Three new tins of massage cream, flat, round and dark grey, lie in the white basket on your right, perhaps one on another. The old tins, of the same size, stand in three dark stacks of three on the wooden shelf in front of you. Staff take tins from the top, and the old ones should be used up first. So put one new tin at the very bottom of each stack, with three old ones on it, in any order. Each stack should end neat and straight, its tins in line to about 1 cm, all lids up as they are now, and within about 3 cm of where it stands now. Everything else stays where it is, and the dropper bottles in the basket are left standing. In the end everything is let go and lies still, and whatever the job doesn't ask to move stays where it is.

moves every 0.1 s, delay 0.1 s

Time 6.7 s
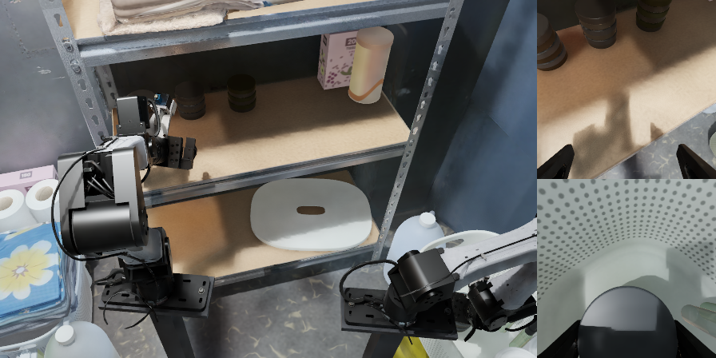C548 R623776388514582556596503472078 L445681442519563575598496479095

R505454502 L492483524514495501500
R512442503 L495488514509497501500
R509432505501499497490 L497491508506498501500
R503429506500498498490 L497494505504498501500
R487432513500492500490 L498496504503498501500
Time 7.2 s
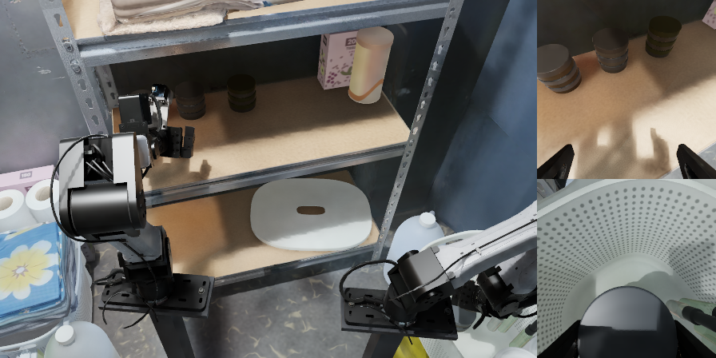C548 R625754389516581556596500473078 L444678447516555582598498482095

R475436521499487502490 L498497503
R460443530498481503490 L499498502
R451449535498477503490 L499499501
R443456538498473504490 L499500501
R440461538497472504490
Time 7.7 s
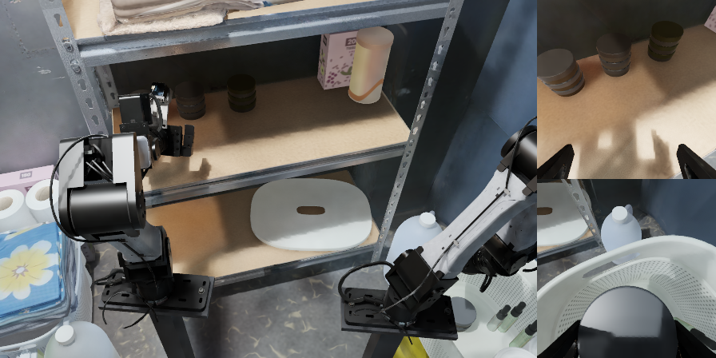C548 R613731403503581559600498497078 L443677448515554583599500483095

R438463538497472504490
R440462539498472503490
R442460540499472502490
R443459540499473501490
R441458539499474501490
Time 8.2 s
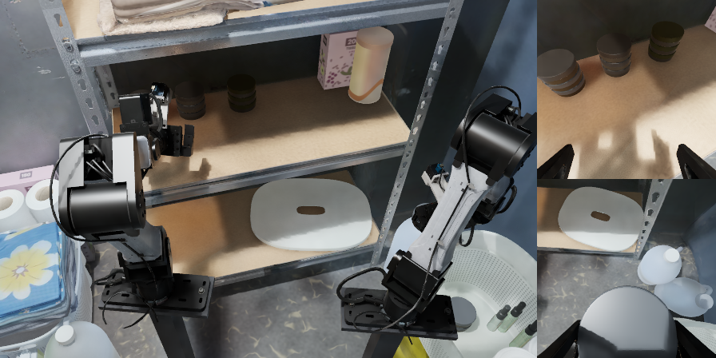C548 R590718422478582553593501537078 L443678448515554583599500483095

R441457537498475501490
R441456535498476501490
R441455534498477501490
R439456533498479501490
R438458532498480501490
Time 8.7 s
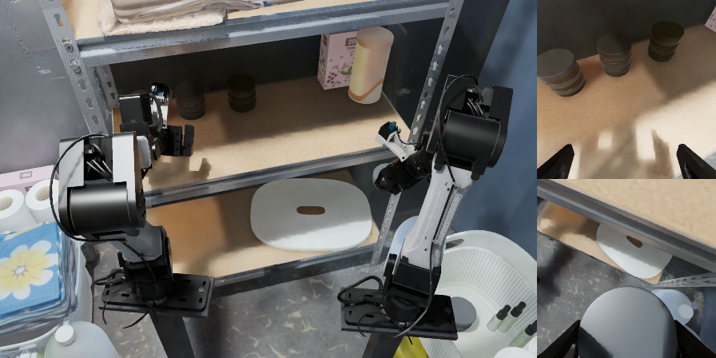C548 R566702441461581543573499568078 L443678448515554583599500483095

R435467531497484501490
R433476529495487501490
R432485528494491500490
R432487531495495499490
R433490534497498499490
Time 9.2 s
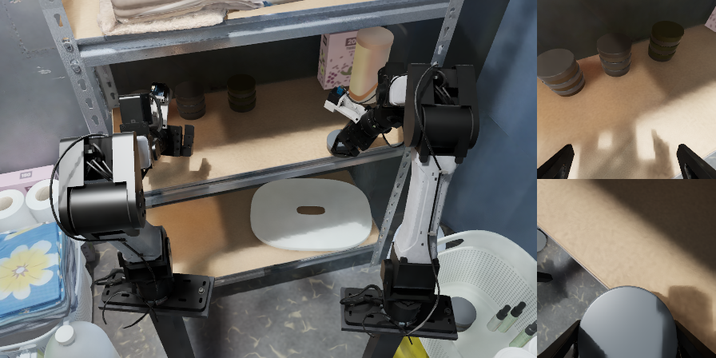C548 R537693458451581532556501583078 L443678448515554583599500483095

R434492535
R436495536498504499490
R437497536499505499490
R445498532499507499490
R454499528499507499490
